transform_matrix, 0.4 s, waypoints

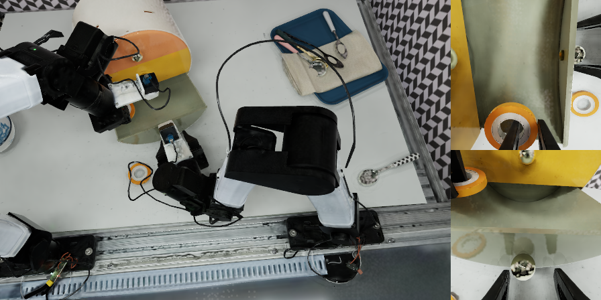R 233 30 47, 91 29 -31, 32 -94 7, 50. L 268 128 118, 24 -18 -95, -93 -31 -18, 18. Camera -109 -67 713, 42 -3 -91, -9 -100 -1
right matrix: 0.272 0.323 0.906 0.233 0.167 -0.943 0.286 0.030 0.948 0.073 -0.311 0.047; gripper: 0.050
left matrix: 0.263 -0.934 0.241 0.268 -0.933 -0.310 -0.183 0.128 0.246 -0.177 -0.953 0.118; gripper: 0.018

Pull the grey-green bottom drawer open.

right matrix: 0.249 0.324 0.913 0.236 0.098 -0.946 0.310 0.039 0.964 0.012 -0.267 0.060
left matrix: 0.284 -0.919 0.274 0.290 -0.935 -0.329 -0.131 0.118 0.211 -0.219 -0.953 0.087; gripper: 0.016
